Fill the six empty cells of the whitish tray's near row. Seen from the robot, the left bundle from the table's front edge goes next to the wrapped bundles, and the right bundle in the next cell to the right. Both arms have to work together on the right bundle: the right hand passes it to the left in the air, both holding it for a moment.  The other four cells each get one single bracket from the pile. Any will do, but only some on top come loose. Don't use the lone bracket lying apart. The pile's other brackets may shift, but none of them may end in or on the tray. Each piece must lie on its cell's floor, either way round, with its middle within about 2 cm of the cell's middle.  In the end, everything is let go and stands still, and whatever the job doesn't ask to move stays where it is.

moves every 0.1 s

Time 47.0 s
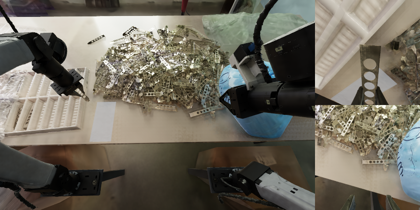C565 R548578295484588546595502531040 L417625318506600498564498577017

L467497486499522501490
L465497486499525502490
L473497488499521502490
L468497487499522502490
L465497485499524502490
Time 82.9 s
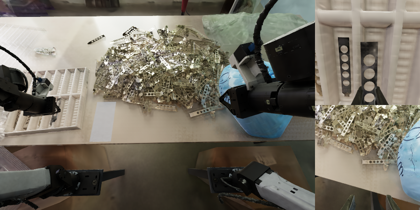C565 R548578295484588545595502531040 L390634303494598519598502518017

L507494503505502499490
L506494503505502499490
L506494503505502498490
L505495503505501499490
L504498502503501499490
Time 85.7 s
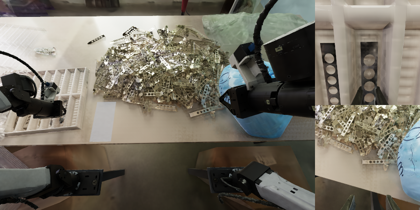C565 R548578295484588545595502531040 L392642304497597522599500515017

L500503499
hold
hold
hold
L499500499499499500514
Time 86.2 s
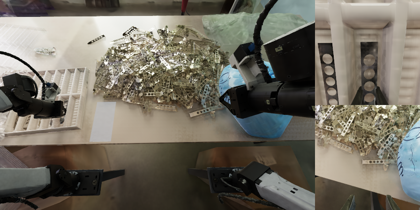C565 R548578295484588545595502531040 L392643304497598522599500515017

L499500500500499500506
hold
hold
hold
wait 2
L500480500
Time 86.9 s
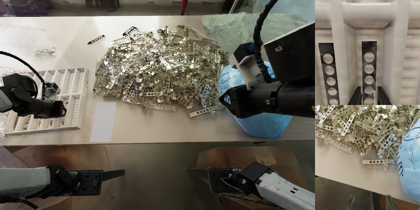C565 R548578295484588545595502531040 L392643304496598522599500515023

L500460500
L511444511500499499500
L522435521501498499500
L534452524499495497500
L538472518496492495500
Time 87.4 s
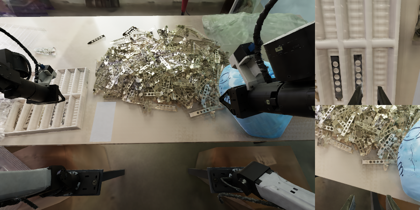C565 R548578295484588545595502531040 L399625313497597525599499514023

L536486515494489494500
L522494508494489496500
L521495513496489496500
L523493517497488496500
L529492526498488496500
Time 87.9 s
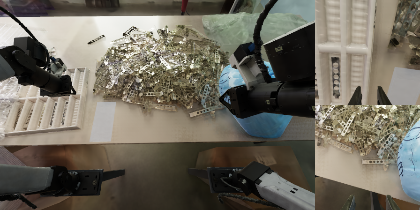C565 R548578295484588545595502531040 L410623320500598519597495524023

L523493520499491497500
L523494518498490496500
L525494519498489495500
L530493526498488495500
L525494519498491496500
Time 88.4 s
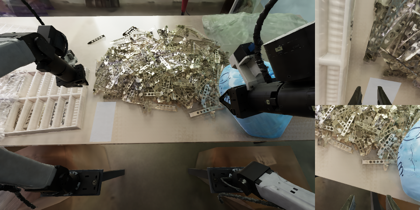C565 R548578295484588545595502531040 L422622330503598518594491533023

L524494518498490496500
L525494519497489495500
L530493525497488495500
L525495518498491496500
L526496515497492496500
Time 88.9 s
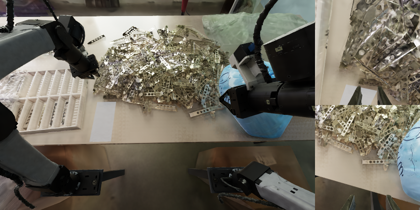C565 R548578295484588545595502531040 L433621339505598517590488542023

L527496516497491495500
L532495525497490494500
L525497517497492495500
L527498515496493496500
L528499515496492496500
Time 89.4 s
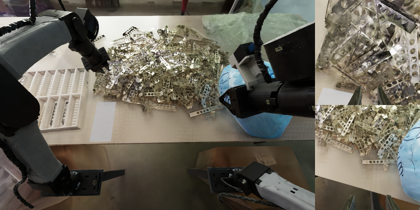C565 R548578295484588545595502531040 L443620348508598516585485550023

L531498521497492496500
L525500514497494496500
L521502509496495497500
L517501506496495498500
L516500508497496498500
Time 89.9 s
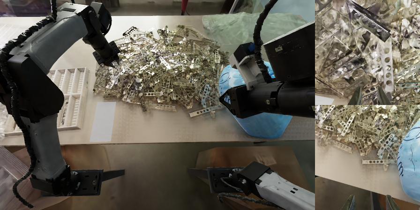C565 R548578295484588545595502531040 L453621357510598517582482555023

L514501507497497498500
L513502503496498499500
L511502501496498499500
L509502500496498499500
L508502499497498499500
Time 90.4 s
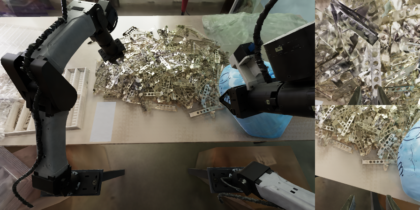C565 R548578295484588545595502531040 L457621360511598516580482557023

L508501500497499499500
L508501500497499499500
L507501500
L504502496497499500500
L502502494497500500500
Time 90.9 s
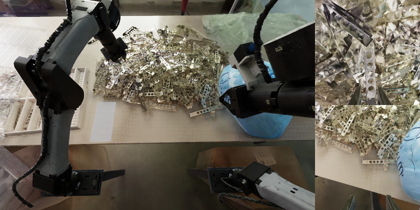C565 R548578295484588545595502531040 L459621362511598516579482558023

L502501495
L501501496
L501501496
L501501496
L501501497
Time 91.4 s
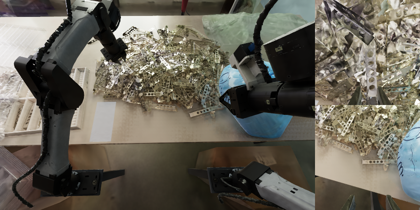C565 R548578295484588545595502531040 L459621361511598515579482558023

L501501498
hold
hold
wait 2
L506508497499498500515
L510514495499496499515
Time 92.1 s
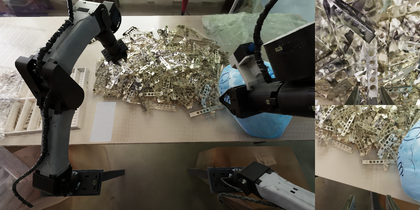C565 R548578295484588545595502531040 L460625359511599511579484559032

L514515494500495499509
L514503499504495498500
L511487507508496497500
L509491508507498498500
L507494508506499498500
